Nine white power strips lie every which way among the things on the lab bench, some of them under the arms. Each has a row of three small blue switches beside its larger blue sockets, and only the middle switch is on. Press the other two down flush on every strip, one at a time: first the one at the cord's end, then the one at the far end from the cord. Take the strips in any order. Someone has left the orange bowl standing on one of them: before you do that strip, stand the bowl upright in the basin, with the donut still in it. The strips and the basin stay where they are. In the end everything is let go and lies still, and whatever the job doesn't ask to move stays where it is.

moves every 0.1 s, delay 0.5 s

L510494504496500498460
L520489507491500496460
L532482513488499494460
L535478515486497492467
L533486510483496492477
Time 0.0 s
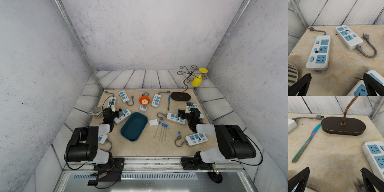C549 R593684363506548587600495496096 L431680364491543590600505507095

L532496506479495492493
L532504504477495493500
L533509504476495493500
L533510502476495493500
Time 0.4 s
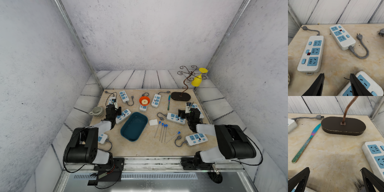C549 R593684363506548587600495496096 L439676367496550587600502504038

L534508502476495493500
L533507503477495493500
L534507503478495493500
L535510502477495493500
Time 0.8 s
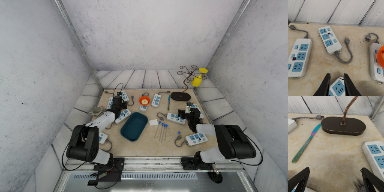C549 R593684363506548587600495496096 L452669373500561579600494504024

L535510500478496493500
L524510496482497495500
L519512492483498496500
L516511493485498497500
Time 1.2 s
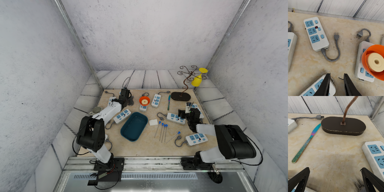C549 R593684363506548587600495496096 L465668378504574567599488507024

L518509498487498497500
L517509497488498497500
L515509495489499497500
L510508494491499498500
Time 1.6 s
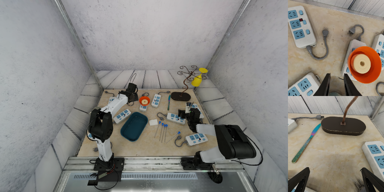C549 R593684363506548587600495496096 L476668382508583555598483511024

L507508495492499498500
L507507496492499499500
L509507498493499499500
L510508498493500499500
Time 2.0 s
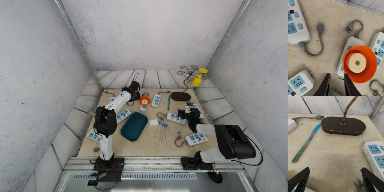C549 R593684363506548587600495496096 L481669383510588547597481514024

L509509496493500499500
L506508496494500499500
L503506496495499499500
L502505496496499500500
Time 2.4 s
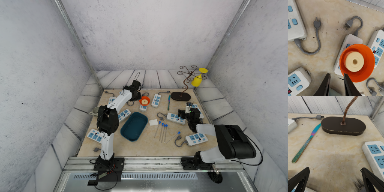C549 R593684363506548587600495496096 L483670383511590543597480516024

L502504497497499500500
L502504497
L502505497497500500500
L501505497
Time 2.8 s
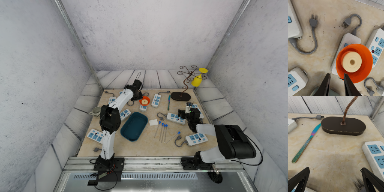C549 R593684363506548587600495496096 L485671383512591540597480516024

L501503498
hold
hold
hold
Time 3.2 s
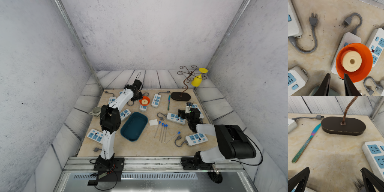C549 R593684363506548587600495496096 L485671383512591539596480517024

hold
hold
L501511503
L503521505
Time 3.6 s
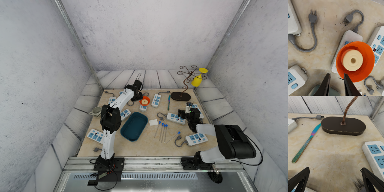C549 R593684363506548587600495496096 L486672382512592537596480518024

L503531507
L503538507
L503535507
L503528507
L502516506
L501508504
L501505503502500499477
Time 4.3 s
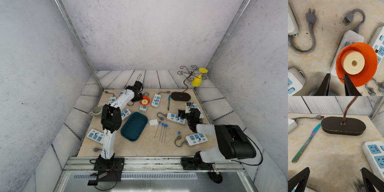C549 R593684363506548587600495496096 L486677383512592537596480518024

L500505501501500500477
L499505500500500500493
L499506499
L499505499
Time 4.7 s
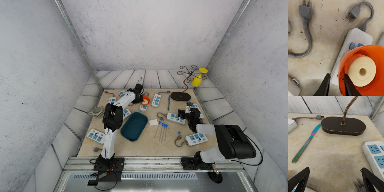C549 R593684363506548587600495496096 L487684385512593536597481518024

L499506498
L498497497
L498489497
L497478492
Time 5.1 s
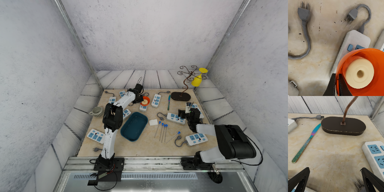C549 R593684363506548587600495496096 L487684385513592537596479517005

L495468488
L491457474
L486446459
L484444451504500499497
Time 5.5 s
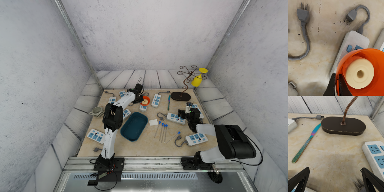C549 R593684363506548587600495496096 L488684386513591538596479517005

L486447454506500498497
L487459460506499498497
L491473473504499499497
L490479474504499499497
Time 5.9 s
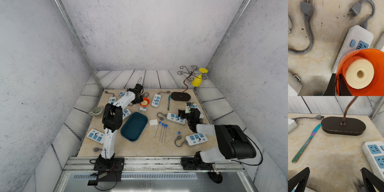C549 R593684363506548587600495496096 L486683380511594533597482518005

L490479471505499499497
L486478462505499499497
L490473473507499498497
L491474476508499498497
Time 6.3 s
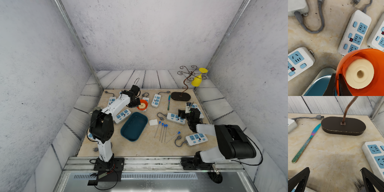C549 R593684363506548587600495496096 L481672364512594533597481517004

L489481473507499499497
L487487464505499500497
L489485473505499499497
L490486475506498499497
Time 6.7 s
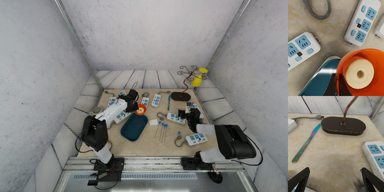C549 R593684363506548587600495496096 L477672352512594531597482518004

L488491472506498499497
L486497464505498500497
L490492477505499499497
L492496484506499499497
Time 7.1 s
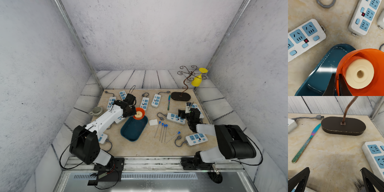C549 R593684363506548587600495496096 L474671341512594532597482517004

L493504486505498499497
L493506487504498500497
L497505496505499499497
L500503507507499498497
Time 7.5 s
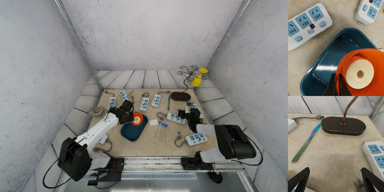C549 R593684363506548587600495496096 L470672330512594533597482517004

L501506508507499498497
L501505509507499498497
L502501510507499498497
L502499511507499498497
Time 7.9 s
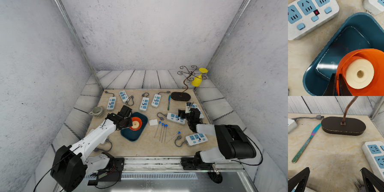C549 R593684363506548587600495496096 L468677323511594531597482518004

L501498510506499499497
L501499509505499499497
L500500508505499499497
L500501508504499500497
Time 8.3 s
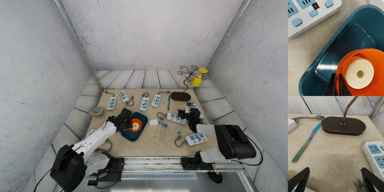C549 R593684363506548587600495496096 L468683322512594532597482517004

L500498508504499500497
L501494508504499500497
L500492508505499499497
L500492507505499500497
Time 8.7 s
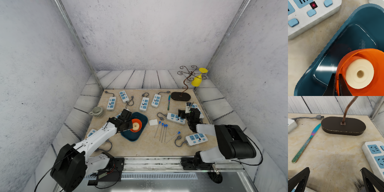C549 R593684363506548587600495496096 L468685322513593534597481517004

L499492507504499500497
L500491507504499500497
L500491506504499499497
L501491506504499499497
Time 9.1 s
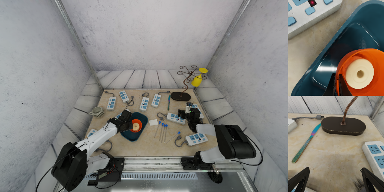C549 R593684363506548587600495496096 L468687323513593534597481517004

L501492505503499499497
L501493504
L501495503
L501496503
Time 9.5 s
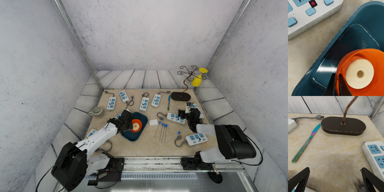C549 R593684363506548587600495496096 L468687323512593534597481517004

L501498501
hold
hold
hold
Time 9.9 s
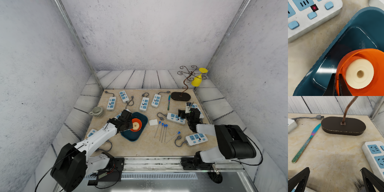C549 R593684363506548587600495496096 L468686324512592537596480518004

L500508499
L500516499
L500520499
L498525497
L498524496
L499520497
L499516497
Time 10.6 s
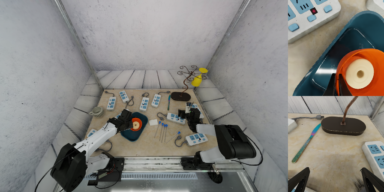C549 R593684363506548587600495496096 L468685325513592538596479517004

L499514497
L498513495498500501520
L498513494497500501520
L497513494497500501515
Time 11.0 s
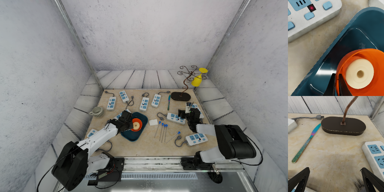C549 R593684363506548587600495496096 L468689325513591538596479517004

L496514492496501502500
L497513493496501502500
L498508495
L499494496
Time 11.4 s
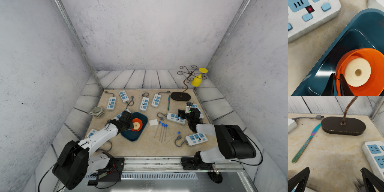C549 R593684363506548587600495496096 L469689326514591540596478517016

L498482494
L498466491
L497450490
L485452490497498500500
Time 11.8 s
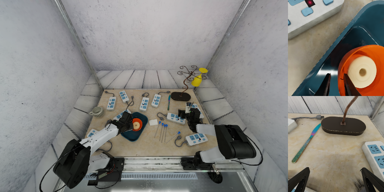C549 R593684363506548587600495496096 L468692325513592538596479518023

L471464485492496501500
L458485479486495502500
L453495477483496502500
L458497477484498501500
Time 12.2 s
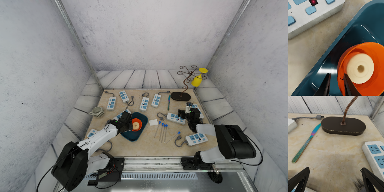C549 R593684363506548587600495496096 L468688323512592537596480518023

L462498479486500500500
L463500480487501500500
L464503482487500499500
L465505483487500499477
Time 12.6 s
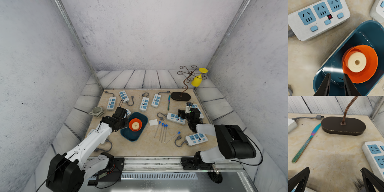C549 R593684363506548587600495496096 L459678322510594534595481526023

L465506485487500499477
L466506486488501499493
L465507486488500499500
L466507486489500498500
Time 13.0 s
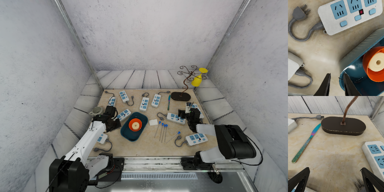C549 R593684363506548587600495496096 L444679317506597521592487536023

L468507487490500499500
L477503490493502499500
L482502492494502500500
L483501494494502500500
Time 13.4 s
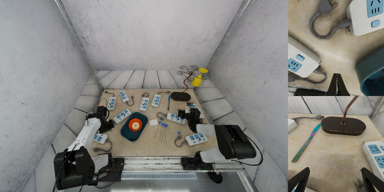C549 R593684363506548587600495496096 L431683313505599509590492543000

L483501494494501500500
L485501494494500500500
L488500494496500500500
L491498496497501500500
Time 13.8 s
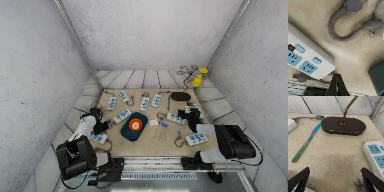C549 R593684363506548587600495496096 L422687310506600500588495547000

L491498497497500500500
L491498497497500500500
L490499497497500500500
L490499497497500500500
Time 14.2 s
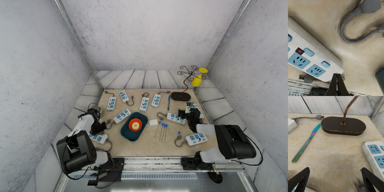C549 R593684363506548587600495496096 L417690309506600495588497548000

L492498499
L494496500
L496495500
L497495500
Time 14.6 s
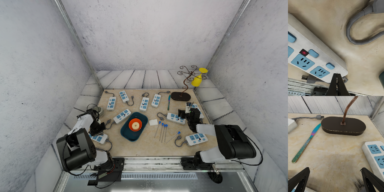C549 R593684363506548587600495496096 L415691308506600492588498548000

L497495500
L498495500
L498496499
L501498497
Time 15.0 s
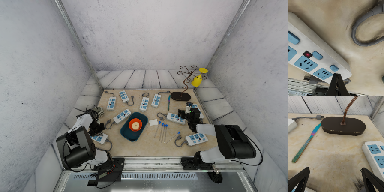C549 R593684363506548587600495496096 L413692307506599491587499549000

L502499496
L502499496
L501499498
hold
